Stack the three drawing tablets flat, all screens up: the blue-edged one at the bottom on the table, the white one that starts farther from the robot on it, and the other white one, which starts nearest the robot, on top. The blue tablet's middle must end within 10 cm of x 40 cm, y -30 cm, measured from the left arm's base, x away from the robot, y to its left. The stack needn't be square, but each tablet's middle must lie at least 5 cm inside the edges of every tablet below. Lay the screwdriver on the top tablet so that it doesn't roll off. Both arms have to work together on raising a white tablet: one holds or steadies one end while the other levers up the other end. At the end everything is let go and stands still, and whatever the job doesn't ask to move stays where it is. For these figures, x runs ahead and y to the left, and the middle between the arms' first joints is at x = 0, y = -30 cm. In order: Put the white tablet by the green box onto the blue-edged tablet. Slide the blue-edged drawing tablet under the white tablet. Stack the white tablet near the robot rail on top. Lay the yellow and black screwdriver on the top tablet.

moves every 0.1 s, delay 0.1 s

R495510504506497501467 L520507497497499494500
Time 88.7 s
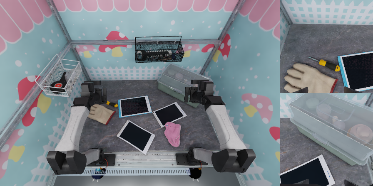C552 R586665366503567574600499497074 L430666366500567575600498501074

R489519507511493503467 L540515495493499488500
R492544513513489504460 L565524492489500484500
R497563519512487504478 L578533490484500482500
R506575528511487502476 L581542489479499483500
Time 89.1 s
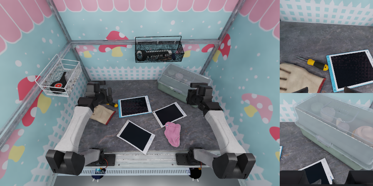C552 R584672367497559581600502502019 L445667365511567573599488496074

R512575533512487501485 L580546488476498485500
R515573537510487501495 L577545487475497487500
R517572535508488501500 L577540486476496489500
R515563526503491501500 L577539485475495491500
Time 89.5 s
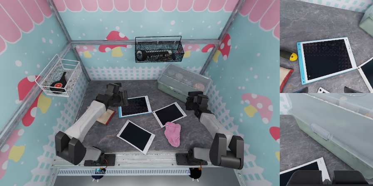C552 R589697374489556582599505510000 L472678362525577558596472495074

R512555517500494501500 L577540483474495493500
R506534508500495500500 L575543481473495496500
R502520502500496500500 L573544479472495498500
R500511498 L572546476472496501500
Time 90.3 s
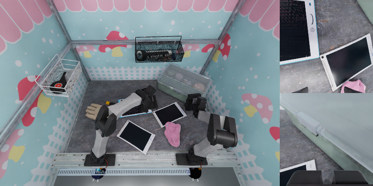C552 R594710382484553583599506516000 L525697358533591527593464508074

R499516491495499501500 L538541481483498506500
R499512493496500501500 L515532482486498506500
R499506496 L501524485488498506500
R499502498 L492520485490498506500
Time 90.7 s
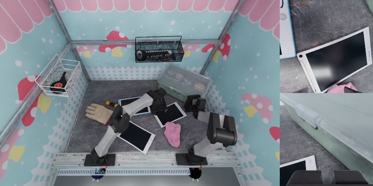C552 R594714380483555582598507516000 L540704356533593519593465511074

R499501498 L492519486491499506500
L493519487491499506500
L493519487491500506500
L494518489492500505500
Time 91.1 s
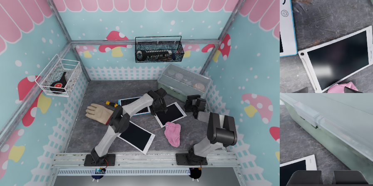C552 R594714380483555582598507516000 L540704355531594517593467513074

L495514492495500504500
L497507495497500502500
L499502498
hold
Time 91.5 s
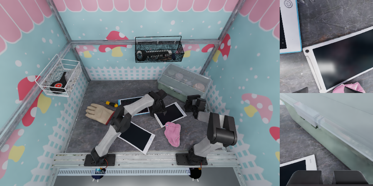C552 R594714380483555582598507516000 L538708352527596512595471515074

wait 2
R499501499500500500500 L503510501501500499500
R499503498501500500500 L506518502502499498500
R499505498 L506523502
R500506501 L507521503503500498500
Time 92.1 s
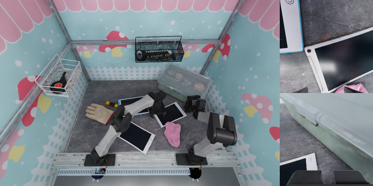C552 R593716378483557581598507516000 L537712351526596510595473516074

R501503505504500499500 L510514505504500497500
R502503508504500499500 L511511507504500496500
R502505507504500499500 L509512506504500497500
R502506508504500499500 L507514505503500498500
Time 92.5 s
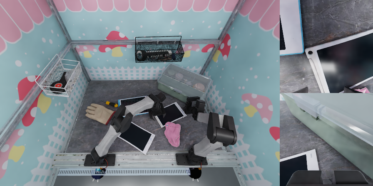C552 R593718377482557580598508516000 L537715351526596510595473517074

R502506506503500499500 L506515504503500498500
R501506506 L505514504
R501505505 L505511504503501498500
R501505504 L507506504503501498500
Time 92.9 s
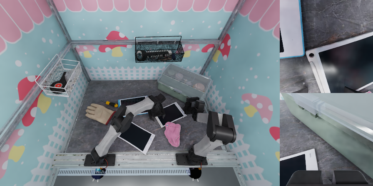C552 R593719378483556581598507516000 L537719351526596510595473517074

R502505503 L506506505503501498500
R502505503 L506506505503501498500
R501505502 L506506505503501498500
R501505501 L507506504503501498500
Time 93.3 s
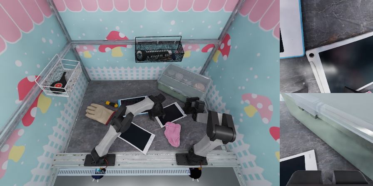C552 R593719379483555582598507516000 L537719351526596510595473517074

R501505500 L506506505503501498500
R501505499 L506506505503501498500
R500505499 L506506505503501498500
R500505498 L506506505503501498500
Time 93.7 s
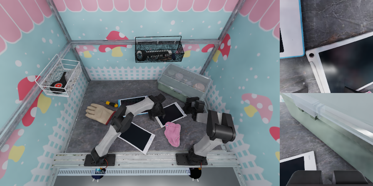C552 R593719379483554582598506517000 L537719351526596510595473517074

R500505497 L506506505503501498500
R500505497 L506506505503501498500
R500505497 L506506504503501498500
R496512490493501501514 L503504502503500498500
R493520483488501502514 L500503500503500498500
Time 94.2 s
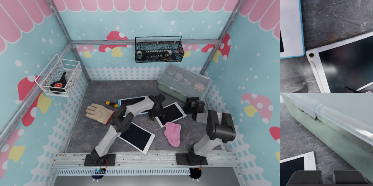C552 R593719380483553583598506517000 L537719351526596510595473517074

R491521482488501502523 L501502500503501498500
R492522481488502501508 L502502501
R490523479487502501517 L502502501
R489525477486502501511 L503502502502500499500
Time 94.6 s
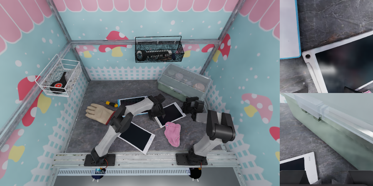C552 R592719380481553582598507518024 L537718351527596511594472516074

R486527473485501502517 L506501503503500497500
R500500500500500500509 L500500500500500500500
R500500500500500500508
hold
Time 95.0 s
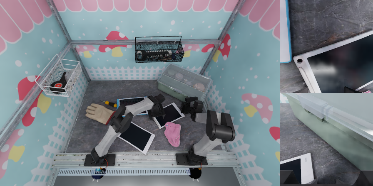C552 R590719380481553583598507518041 L537718351527596511594472516074

hold
R497510491494501501496 L502500501501500499500
R496520481488502501500 L503501502502500499500
R495524478486502501493 L503501502
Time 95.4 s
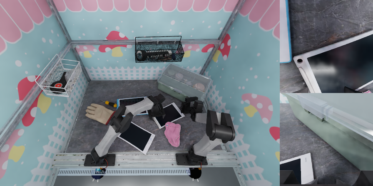C552 R591719380481553583598507518038 L537718351527596511594472516074

R493528474484502502500 L504501502503501498500
R488529471483501503508 L506500504503501497500
R484530469482500504509 L509499506504500496500
R477538458477498507507 L523493513508500490500
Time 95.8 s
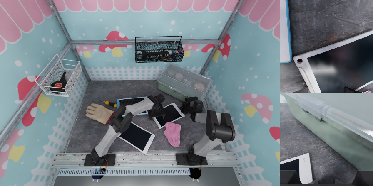C552 R591719380483553583598506517039 L537718351527596511594472516074

R472546448472496510500 L536487521512500484500
R466552439469493510500 L548476527515500478500
R461557431466492511500 L559464533518500473500
R462557432467492509500 L558460532518500473500
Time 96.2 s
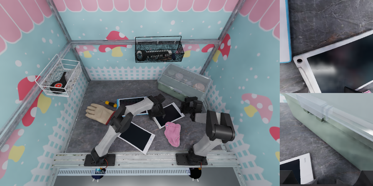C552 R590719380483553583598506516042 L537718351527596511594471516074

R463557434468492507500 L557457531518500474500
R463555435468491508500 L558452533521499474500
R463554436468491510500 L558448535523497474500
R462554434468490511500 L559443536529496476500
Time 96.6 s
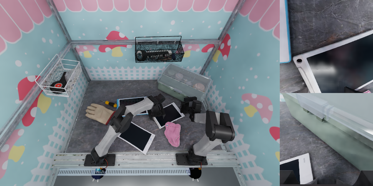C552 R590719380486554583599503515041 L537718351527596511594471516075

R462555433467490511500 L561437538536494477500
R462555433467490511500 L561432537542492479500
R462555434467490511500 L561427536545490479500
R462556433467490511500 L561425534546489479500
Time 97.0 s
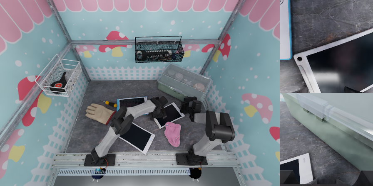C552 R590719380486554583599502515041 L537719350519595525597477513075

R462556433467490511500 L560423532546489478500
R461556432467490512500 L558422530545488477500
R461556433467490512500 L557420528544488476500
R461555433467490512500 L557419526541488474500
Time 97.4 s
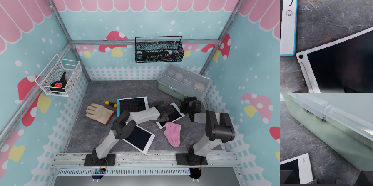C552 R591719380487554583599502514041 L538719350506586550599488509075

R461555434467490512500 L557418524538489472500
R462555433467490512500 L557416524531488464500
R462555433467490512500 L556416525525488457500
R463555435468490511500 L552416526520485450500
